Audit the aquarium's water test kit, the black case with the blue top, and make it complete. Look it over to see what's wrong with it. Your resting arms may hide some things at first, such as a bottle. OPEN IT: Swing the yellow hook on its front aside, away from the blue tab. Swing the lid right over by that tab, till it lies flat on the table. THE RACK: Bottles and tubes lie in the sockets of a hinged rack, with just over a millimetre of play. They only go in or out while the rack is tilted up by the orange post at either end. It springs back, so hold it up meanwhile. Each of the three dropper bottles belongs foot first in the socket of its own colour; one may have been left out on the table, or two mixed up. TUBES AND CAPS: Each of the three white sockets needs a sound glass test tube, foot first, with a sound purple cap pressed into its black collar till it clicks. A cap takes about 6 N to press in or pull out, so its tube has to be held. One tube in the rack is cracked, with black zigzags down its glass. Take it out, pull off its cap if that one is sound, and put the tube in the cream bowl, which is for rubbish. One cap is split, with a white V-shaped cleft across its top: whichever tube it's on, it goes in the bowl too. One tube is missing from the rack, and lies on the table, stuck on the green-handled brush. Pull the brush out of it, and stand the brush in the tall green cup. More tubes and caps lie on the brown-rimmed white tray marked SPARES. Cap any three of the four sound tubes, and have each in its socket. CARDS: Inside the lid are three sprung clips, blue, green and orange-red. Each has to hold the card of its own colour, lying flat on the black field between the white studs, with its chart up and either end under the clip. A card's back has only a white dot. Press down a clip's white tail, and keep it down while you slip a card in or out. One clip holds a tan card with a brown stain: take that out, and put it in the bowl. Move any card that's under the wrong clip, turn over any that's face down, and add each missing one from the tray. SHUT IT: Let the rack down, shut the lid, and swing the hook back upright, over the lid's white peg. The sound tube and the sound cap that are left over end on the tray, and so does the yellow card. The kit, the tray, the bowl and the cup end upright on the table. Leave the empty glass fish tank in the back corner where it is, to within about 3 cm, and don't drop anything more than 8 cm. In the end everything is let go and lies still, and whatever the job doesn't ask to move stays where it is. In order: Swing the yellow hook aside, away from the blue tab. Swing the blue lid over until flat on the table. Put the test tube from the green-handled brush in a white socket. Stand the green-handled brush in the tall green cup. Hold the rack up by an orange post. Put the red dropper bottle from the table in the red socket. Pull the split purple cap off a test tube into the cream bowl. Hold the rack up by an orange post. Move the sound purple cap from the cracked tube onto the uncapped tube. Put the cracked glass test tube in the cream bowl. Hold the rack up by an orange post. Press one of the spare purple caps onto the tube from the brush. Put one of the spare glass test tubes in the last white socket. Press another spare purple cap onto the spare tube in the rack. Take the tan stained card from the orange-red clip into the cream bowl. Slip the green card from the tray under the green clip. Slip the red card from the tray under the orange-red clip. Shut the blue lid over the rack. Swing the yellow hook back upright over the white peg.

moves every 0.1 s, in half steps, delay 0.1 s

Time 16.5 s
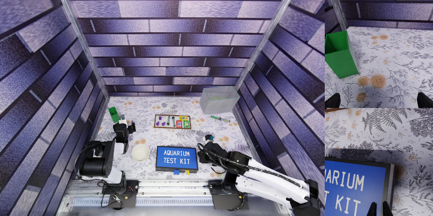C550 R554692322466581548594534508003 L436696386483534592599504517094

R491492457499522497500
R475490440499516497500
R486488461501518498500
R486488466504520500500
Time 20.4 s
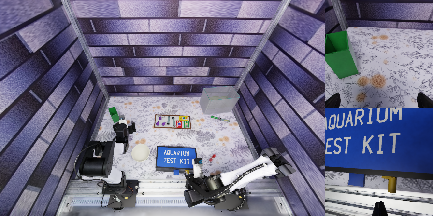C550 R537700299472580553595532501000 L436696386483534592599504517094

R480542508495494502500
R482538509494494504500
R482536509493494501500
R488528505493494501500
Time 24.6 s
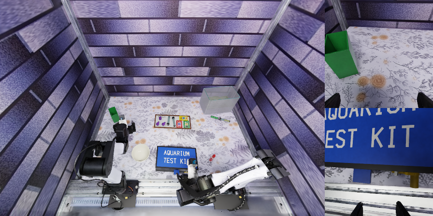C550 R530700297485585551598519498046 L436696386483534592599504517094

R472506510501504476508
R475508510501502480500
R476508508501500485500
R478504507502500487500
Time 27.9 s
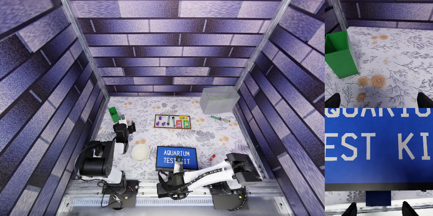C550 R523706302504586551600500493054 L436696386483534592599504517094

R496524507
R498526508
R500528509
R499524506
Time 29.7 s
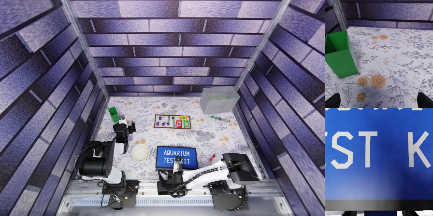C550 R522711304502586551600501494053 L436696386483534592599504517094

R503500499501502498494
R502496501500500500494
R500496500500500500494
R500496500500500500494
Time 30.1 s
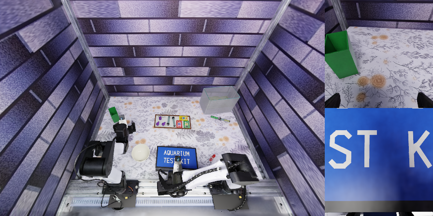C550 R522711304503586551600500494045 L436696386483534592599504517094

R500496500500500500494
R500496500500500500494
R498496499500500500494
R498496499499500502494
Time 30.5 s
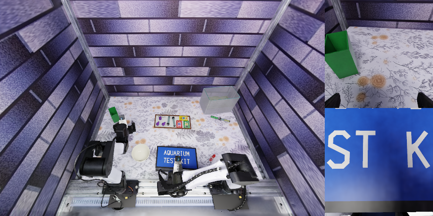C550 R523711304504586552600499494035 L436696386483534592599504517094

R497496501501500503494
R500498500499500502494
R500498500500500500494
R500498500500500500495
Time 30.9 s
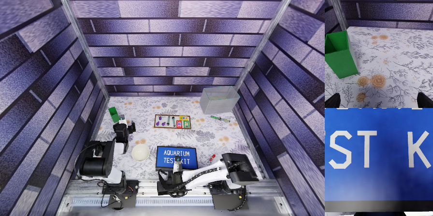C550 R522711304503586552600500494032 L436696386483534592599504517094

R500498500500500500495
R500498500500500500507
hold
R500488500
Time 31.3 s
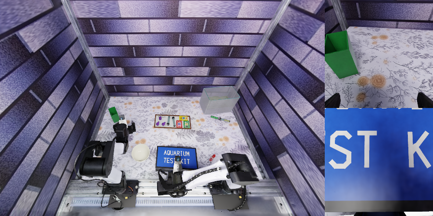C550 R522711304503586552600500494032 L436696386483534592599504517094

R501478503
R500458504496500500500
R501440507493500501500
R502422514487500503500
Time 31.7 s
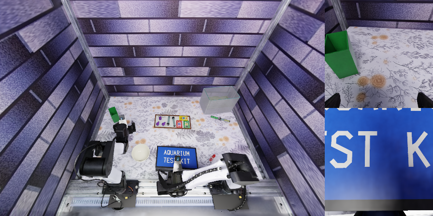C550 R522710304504586551600499494032 L436696386483534592599504517094

R502414519487500504500
R503410529487500504500
R504408536487500504500
R504410545485500503500
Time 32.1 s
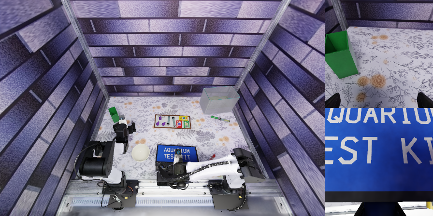C550 R522698307504589545600499494032 L436696386483534592599504517094

R506412550485500503500
R507420557485498503500
R507426562487498504500
R507432569487496504500
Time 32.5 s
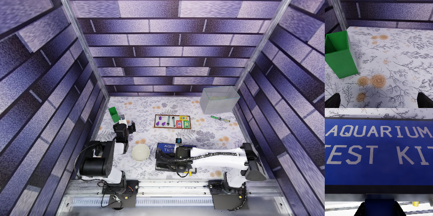C550 R523687315504593536600499493032 L436696386483534592599504517094

R506436575488496505500
R507448578487496503500
R505458579487494500500
R502470580487490500500
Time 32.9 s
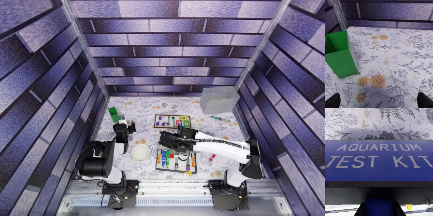C550 R524677329503596528599500490032 L436696386483534592599504517094

R500476583486490502500
R499486589487492503500
R498492596489492503500
R497504597491492504500
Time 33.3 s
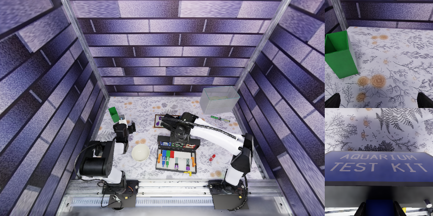C550 R526675341503599517600499491032 L436696386483534592599504517094

R498512600493494505500
R498524600494494504500
R497532602492496503500
R496544599492496503500
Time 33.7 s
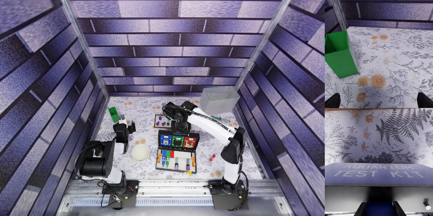C550 R527677354502600509600499492032 L436696386483534592599504517094

R495552597492496503500
R495562589492494503500
R493570584489494503500
R491580579489494503500
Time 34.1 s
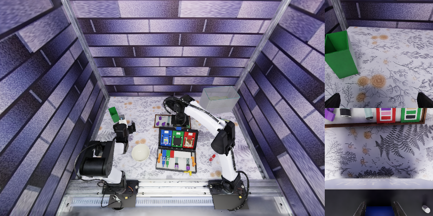C550 R528682365502600503600499491032 L436696386483534592599504517094

R490586571488494505500
R490590560488494505500
R487592552488494505500
R484594541490496506500
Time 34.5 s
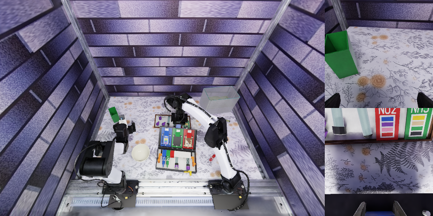C550 R529694375501600496600498491032 L436696386483534592599504517094

R483592534490496506500
R481588524490494506500
R482584518490494506500
R483570511490494506500
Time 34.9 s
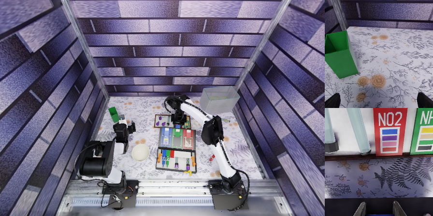C550 R530703379501600491600498491032 L436696386483534592599504517094

R483564507493496505500
R482560504493496505500
R483560503493496505500
R483560503493496505500
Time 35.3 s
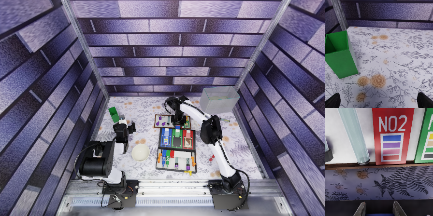C550 R530707380501599490600499491032 L436696386483534592599504517094

R484560501493496505500
R483560498493494505500
R483560498491494504500
R483560498490494506500
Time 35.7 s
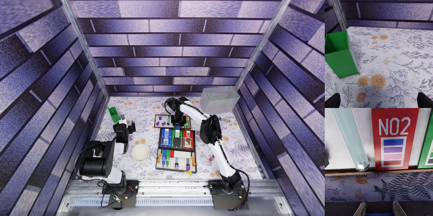C550 R530710381500599489600499490032 L436696386483534592599504517094

R482556495490494506500
R482546495493494505500
R482540495495494506500
R482538495495494506500
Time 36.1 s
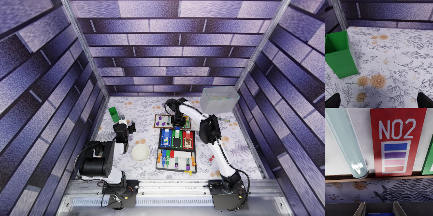C550 R530712381500599487600498491032 L436696386483534592599504517094

R483538494495494506500
R483536494495494506500
R485532494495494506500
R487524495495496504500
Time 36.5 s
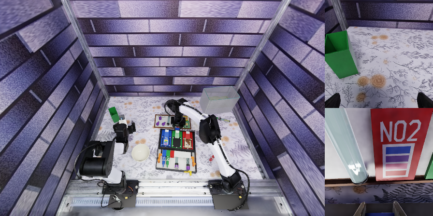C550 R530715381500599487600499492032 L436696386483534592599504517094

R488512496
R490502497
R493498496
R492498498
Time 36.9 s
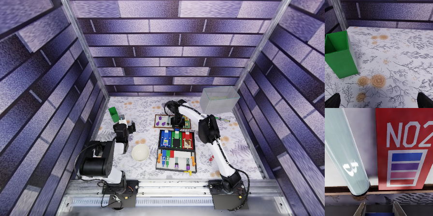C550 R529717380500599486600499492032 L436696386483534592599504517094

R492498498
R492498498
R492498498
R492498498
R492498498
R492498498
R495498497
R495498497
R496498498
R496498498
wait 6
R498500499499500502521
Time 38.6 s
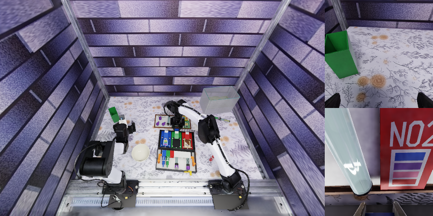C550 R529717380499599486600500493032 L436696386483534592599504517094

R498500499499500502521
R504500502501502498513
R519500507502504492500
R520500508502504492500
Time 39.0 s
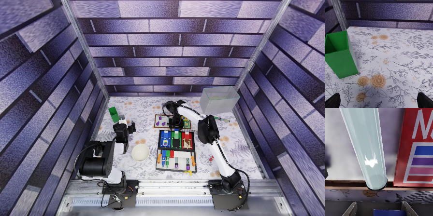C550 R526717379496599484600503494052 L436696386483534592599504517094

R520500508502504492500
R519500507502504492500
R517500506501504494500
R514488507503502495500
R512476508503502495500
R512458513505502496500
R511444514506502496500
R512430506509502496500
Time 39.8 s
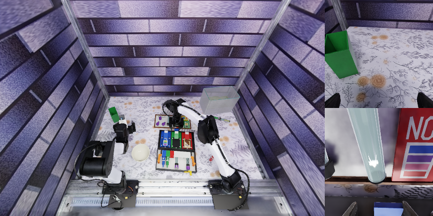C550 R526712381497599486600503495052 L436696386483534592599504517094

R513420500512502495500
R526414493514510494500
R537400494520516497500
R561412504521530502500
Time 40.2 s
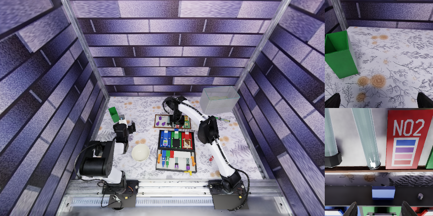C550 R528706380500599489600500492052 L436696386483534592599504517094

R578432515522540505500
R562456523520534506500
R564476537521540506500
R563486539523542507500
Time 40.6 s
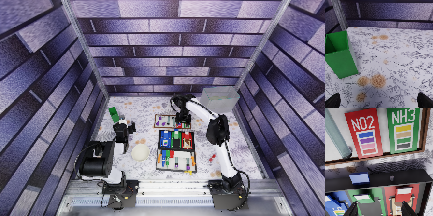C550 R539700381498600493597500475052 L436696386483534592599504517094

R549480527520532506500
R553470536525536508500
R563468544527542509500
R552470531523534507500
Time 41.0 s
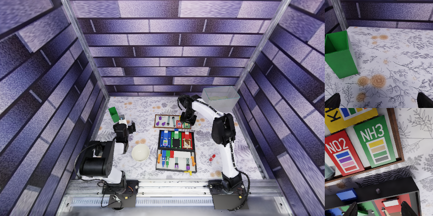C550 R547703382497600495592501461052 L436696386483534592599504517094

R560472535523538507493
R565474536526540507493
R551474528522532505500
R561472531522538505484
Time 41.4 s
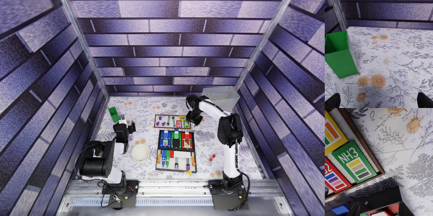C550 R557704384495600500583504444046 L436696386483534592599504517094

R569474537524542506492
R555474528522534505491
R565474531522538505500
R569474533525540504495
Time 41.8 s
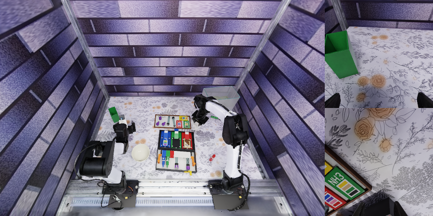C550 R568705387494600504569507428031 L436696386483534592599504517094

R552472529523532503500
R565474531523536503500
R572474535523542503500
R558474527521534502500
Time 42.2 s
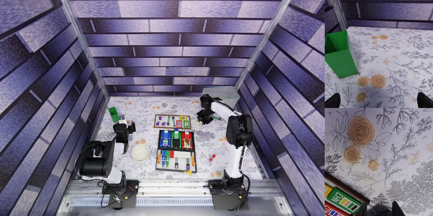C550 R576706389494599509558511419030 L436696386483534592599504517094

R568474530521538502500
R571474532523540503500
R556472526521532502500
R567474527522538500500
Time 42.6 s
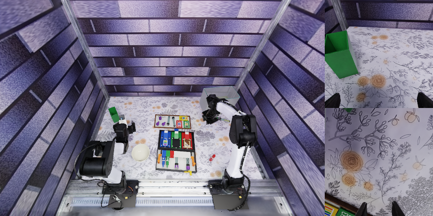C550 R587708392495599513539514409030 L436696386483534592599504517094

R574474531522542500500
R558472527521534499500
R570472529522538500500
R578478528522542500500
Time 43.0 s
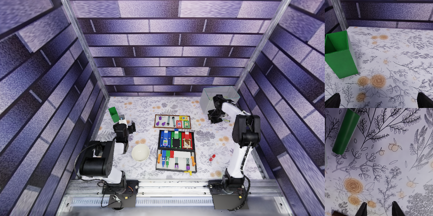C550 R596708395497598518523518404030 L436696386483534592599504517094

R560478524519534498500
R572480526519538498500
R578482528519542498500
R561484527519532498500
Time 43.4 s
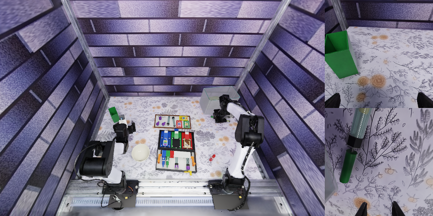C550 R605708396499598522507522403030 L436696386483534592599504517094

R567488527517536497500
R564492528516534499500
R562494527514534498500
R553492525513526497500
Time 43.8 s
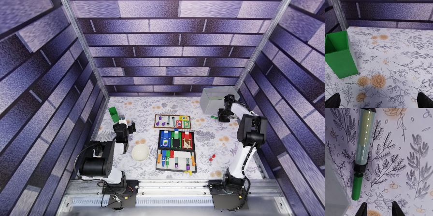C550 R613708398501597526490526404030 L436696386483534592599504517094

R545488525513522496500
R540484527513520496500
R541486525513520496500
R542488524512518495500
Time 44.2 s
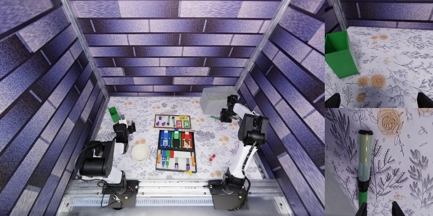C550 R619709399503596527479527406030 L436696386483534592599504517094

R540488523512516495500
R537486524512516495500
R536486523512514495500
R536486521512514495500
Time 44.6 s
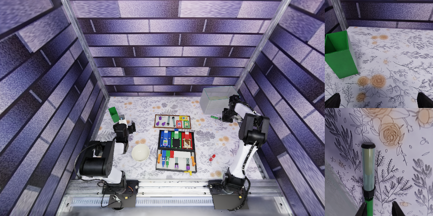C550 R622710400504596528474528408030 L436696386483534592599504517094

R531486518510512494500
R527486518510510494500
R520486517510506494500
R519484516510506494500
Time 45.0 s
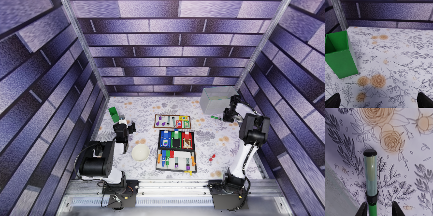C550 R624710401505596528470528409030 L436696386483534592599504517094

R519484516508504493500
R519484516508504493500
R515486514508504493500
R512490511506502496500
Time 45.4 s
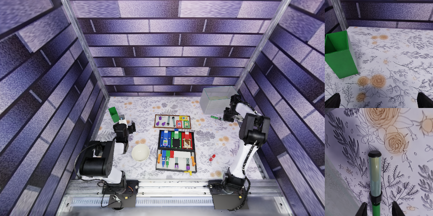C550 R626709402507595530469531410030 L436696386483534592599504517094

R506494505
R502496501
hold
hold
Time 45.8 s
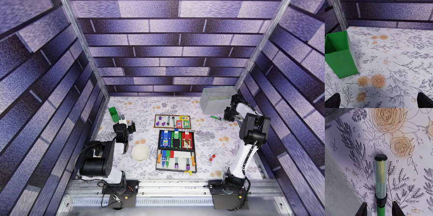C550 R627708403508595532469533411030 L436696386483534592599504517094

hold
R498496499
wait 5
R497508501
R498518504
R499528506
R499538506
R497548505
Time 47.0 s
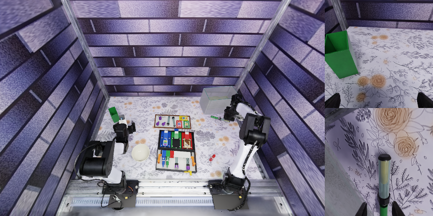C550 R627708404509594534469535412030 L436696386483534592599504517094

R496552500
R496552498493498501500
R496550498495498502500
R498548499
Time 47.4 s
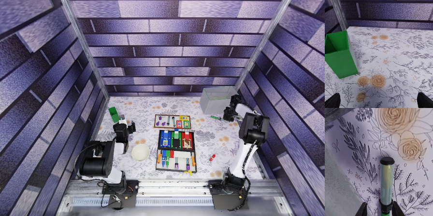C550 R627711405509593534469535412030 L436696386483534592599504517094

R496550498495498502500
R496550498493498501500
R496544495493498501500
R496538494493498501500
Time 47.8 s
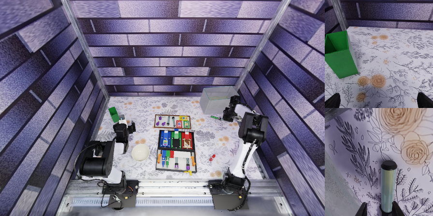C550 R628714406509594534469535412030 L436696386483534592599504517094

R496532494495498502500
R496530494495498502500
R495530493495498502500
R495530493495498502500
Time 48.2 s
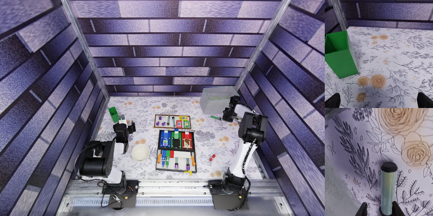C550 R628714407509593535469536412030 L436696386483534592599504517094

R496528491493498501500
R495520493
R497508496
hold
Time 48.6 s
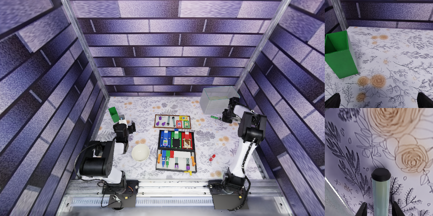C550 R627718406508594532469533411030 L436696386483534592599504517094

hold
hold
R500500500500500500492
R500502500500500500492
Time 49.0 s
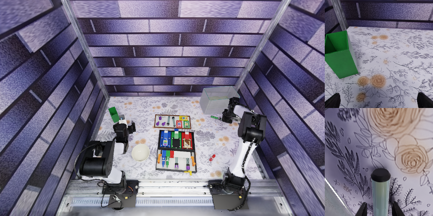C550 R627718406508594532470533411027 L436696386483534592599504517094

R500502500500500500484
R500502500500500500486
R500502500500502500491
R500502500500502500492
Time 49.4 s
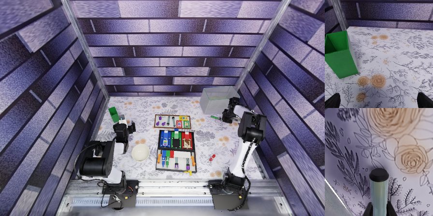C550 R627718405508594532470533411016 L436696386483534592599504517094

R500494500500502500493
R501486498500502500493
R483480485500488500490
R465474471500476500490
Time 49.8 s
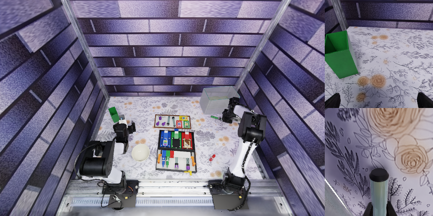C550 R627718405508594532470533410016 L436696386483534592599504517094

R442476455500462500490
R424474446499452502490
R414476449501446503490
R418476458505446503490
